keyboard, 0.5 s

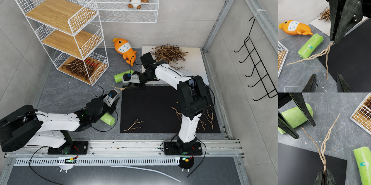R -35 760 485, -72 69 -7, -22 -14 97, 4. L -109 767 426, 50 32 80, 77 25 -58, 32. Camera 891, 2 86 51, 100 -3 0

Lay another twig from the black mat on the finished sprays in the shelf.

R> x4
